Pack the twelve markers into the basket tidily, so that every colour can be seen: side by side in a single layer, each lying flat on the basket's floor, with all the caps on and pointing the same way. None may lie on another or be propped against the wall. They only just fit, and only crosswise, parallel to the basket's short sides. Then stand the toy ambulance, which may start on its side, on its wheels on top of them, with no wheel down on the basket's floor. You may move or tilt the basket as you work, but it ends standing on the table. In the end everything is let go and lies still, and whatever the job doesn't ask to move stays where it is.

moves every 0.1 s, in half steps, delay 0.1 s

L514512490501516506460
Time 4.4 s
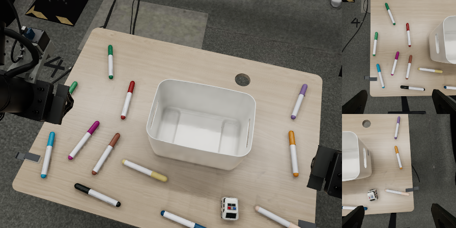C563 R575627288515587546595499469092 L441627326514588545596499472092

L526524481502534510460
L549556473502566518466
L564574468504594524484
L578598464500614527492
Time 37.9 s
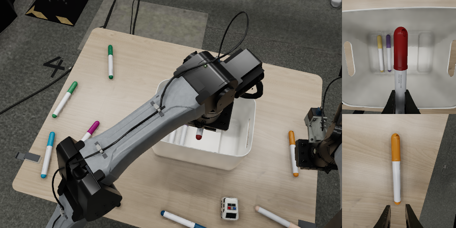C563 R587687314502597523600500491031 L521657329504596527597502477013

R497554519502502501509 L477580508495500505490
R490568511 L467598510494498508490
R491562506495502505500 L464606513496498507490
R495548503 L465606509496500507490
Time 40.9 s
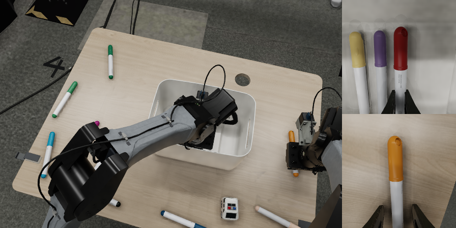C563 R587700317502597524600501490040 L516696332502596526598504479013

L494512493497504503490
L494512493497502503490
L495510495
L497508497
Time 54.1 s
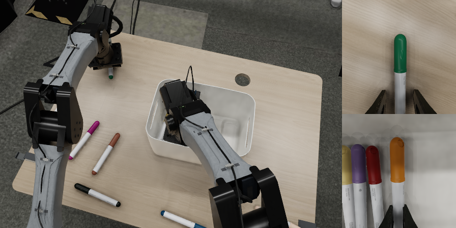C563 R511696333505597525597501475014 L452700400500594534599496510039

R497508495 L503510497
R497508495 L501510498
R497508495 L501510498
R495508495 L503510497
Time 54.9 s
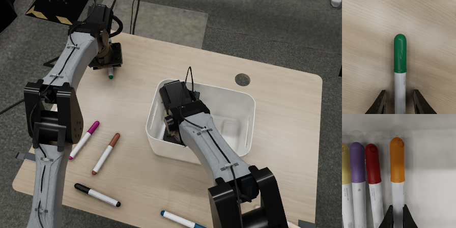C563 R511697332505597524597501476014 L452700400500594534599496510039

R497504497 L503510497
R498502499 L501510498
L501510498
L501510498
L503510497
R496502499 L503510497
L503510497
L501510498
L503510497
L503510497
L503510497
L501510498
L503510497
L503510497
L503510497
L503510497
L503510497
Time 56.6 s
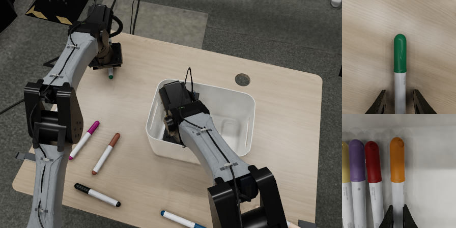C563 R511697332505597524597501476014 L452700400500594534599496510039

R492502502 L501510498
R483506504 L501510498
R483504506 L503510497
R490496509 L503510497
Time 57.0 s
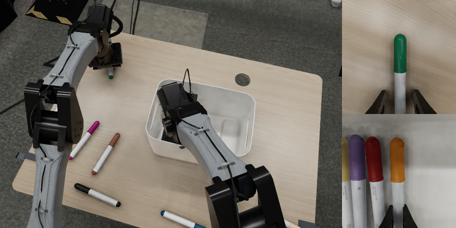C563 R509698331505597523597500476014 L452700400500594534599496510039

R496494509 L501510498
R496496509 L503510497
R496494509 L501510498
R496494509 L501510498
R496494509 L503510497
R496494509 L501510498
R496494509 L501510498
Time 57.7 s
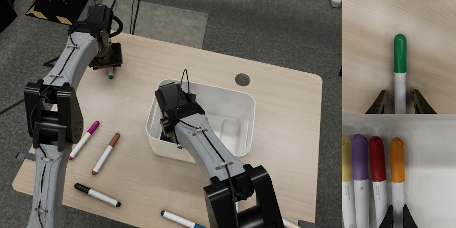C563 R509698332505597524597500476014 L452700400500594534599496510039

R497494505 L503510497
R499494502 L503510497
R500496502 L501510498
R500496502 L503510497
R500494502 L503510497
R500496502 L501510498
R500494502 L503510497
R500494502 L503510497
R500496502 L501510498
R500496502 L501510498
R499494502 L503510497
R499494502 L503510497
R500494502 L501510498
R500494502 L501510498
R500496502 L503510497
R500494502 L503510497
R500496500500500500514 L501510498500500498461
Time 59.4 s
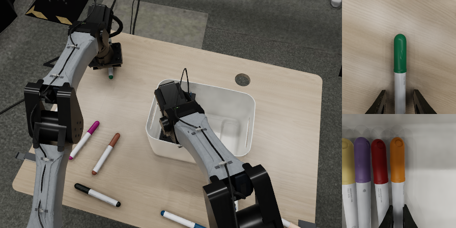C563 R508698332505597524597501476014 L452700400500594534599496510039

R500494498500500500509 L501510498500500498461
R494456510507500502506 L503510495498500499485
R489418523516500504500 L502510493496500499488
R490388525516500506500 L503464503504500499488
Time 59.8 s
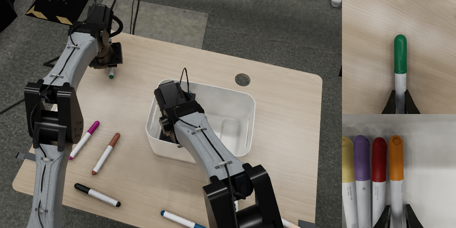C563 R508696333505597524597501476022 L452700401501594535599496510013

R495370514514500505500 L505420513514500497488
R501340504514502505500 L518412498512502497490
R504314501516504506500 L532410478508502498490
R534314479518526508500 L565382445506504499490
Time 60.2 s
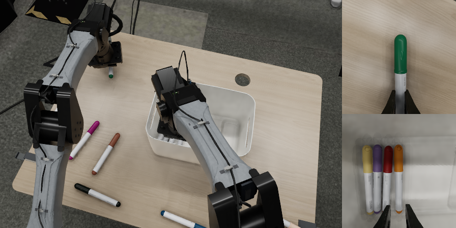C563 R508679332506598521597499476022 L453699399501595532599496509013

R566330457517546510500 L593348425507504496490
R597370424508568508500 L605326418511504495490
R618402411503582505500 L601324419515502494490
R626428401503596503500 L591324420519498493490
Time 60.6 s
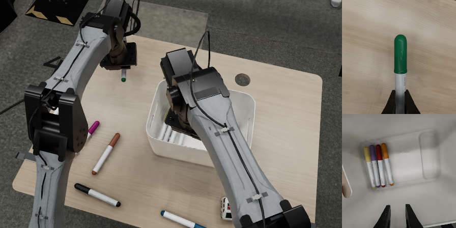C563 R518659322508598520587503452022 L471681385505595530600495501013

R628444392502604501500 L587324421521498493490
R628472392504614499500 L590340414518498491490
R627494390506620499500 L593350411518500491490
R622532393505624495500 L598362404518502489490
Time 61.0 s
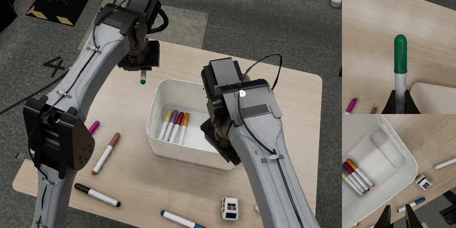C563 R537655305515598510550502413022 L487664370507595530600494496013

R615556397505624495500 L600372399518504489490
R605574408504618493500 L601388394517506487490
R598580414506610490500 L603402392517506487490
R584576425505596488500 L601428392514508490490
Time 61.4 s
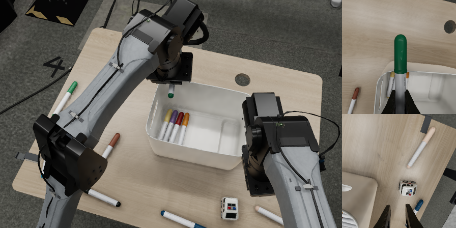C563 R553668290518598497491499400022 L508654352512594531599492486013

R574570432503586489500 L601450392509508494490
R557564447501564489500 L590456405508508492490
R545562456500546490500 L583460420510506489490
R530546470500526490500 L559498438505502497490
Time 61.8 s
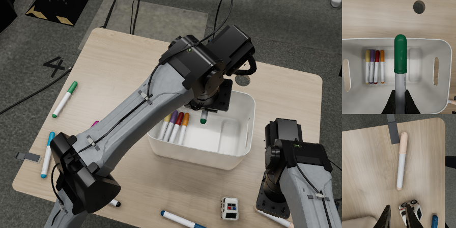C563 R561681283518598490456499410022 L526651333518594530596490475013

R523534476498516492500 L543524448501498504490
R516520482498508492500 L522522466503494503490
R512512483496502493500 L511508479504492499490
R511508485496502493500 L498504499504490501490
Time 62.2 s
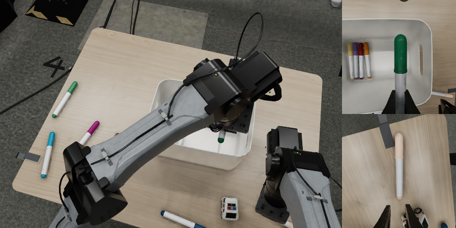C563 R562684282519598490451500413022 L533656325518594528596490472013

R513506484496502493500 L488500511504490501490
R513506484496502493500 L489494513504490501490
R513504484496502493500 L490494509504492501490
R513504484497502495500 L491492506504494501490
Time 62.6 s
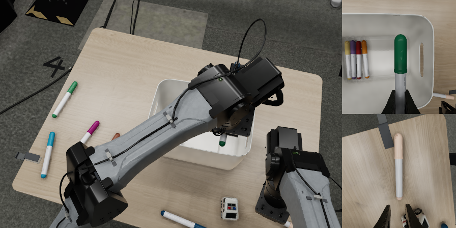C563 R562685282519598489451500413022 L533657325517594528596491473013

R513504484497502495500 L491490506504494501490
R513504484497500495500 L491490506504494501490
R513504484497500495500 L491490506504494499490
R513504484497500495500 L493490506506494499490
R511504485497500495500 L493490506504494499490
R511504485497500495500 L491490504504494501490
R511504485497500495500 L491488504504494499490
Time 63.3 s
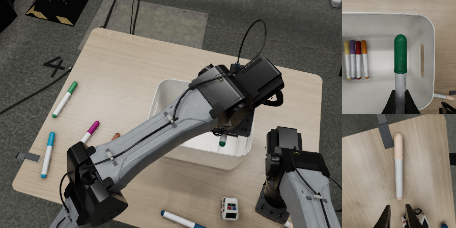C563 R562685282519598489451500413022 L533657325517594528596491473013

R513504484497500495500 L491486504504494499490
R513504484497500495500 L491488504504494501490
R511504485497500495500 L491486504504494501490
R511504485497500495500 L491486506506494499490
R511504485497500495500 L494486508506494499490
R513504484497500495500 L494486508506494499490
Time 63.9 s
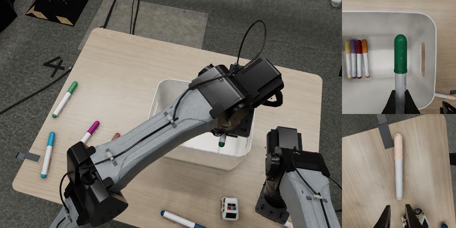C563 R562685282519598489451500413022 L533657325517595528596491473013

R513504484497500495500 L493486506506494499490
R513504484497500495500 L493486506506494499490
R511504485497500495500 L491486506506494499490
R511504485497500495500 L491486506506494499490
R510502489499500494500 L491486506504494499490
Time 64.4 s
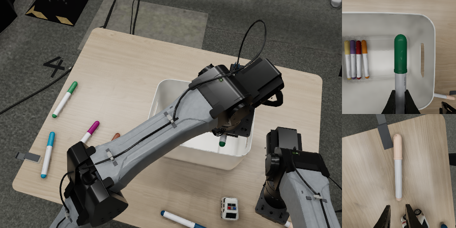C563 R562685281519598489451500413022 L533657325517595528596491473013

R510502489499500494500 L491486504504494499490
R510502489 L493484504506494499490
R510502489 L493484506506494499490
R510502489 L491486506506494499490
R516528488499500494518 L495516514506492500490
R519554487499500494518 L497546519507492502490
R521566478497500495509 L499578519503492503490
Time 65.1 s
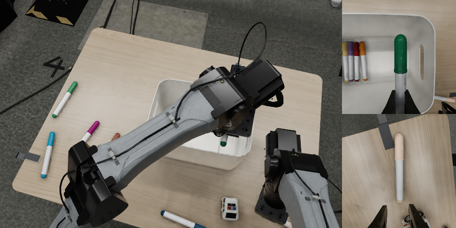C563 R563689282520598491451502413039 L535663326517594529596491474013

R522566474493500498500 L499588519500492502490
R519550477493498498500 L500592518500492500490
R516542482495498497500 L500600516498492500490
R513530484495498497500 L499600511499492502490
